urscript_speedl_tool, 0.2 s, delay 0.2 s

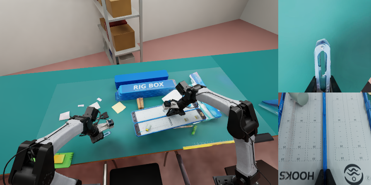R 166 736 447, -62 76 -17, -24 2 97, 6. L -251 787 331, 16 98 12, 50 3 -87, 20. Camera 848, -2 76 65, 100 3 0

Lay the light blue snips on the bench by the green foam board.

speedl(in_tool([0.000, 0.000, 0.000, 0.00, 0.00, 0.00]), a=5) # right
rq_move(255) # right
speedl(in_tool([-0.190, -0.154, -0.026, 0.05, 0.02, -0.34]), a=5) # left
rq_move(255) # left
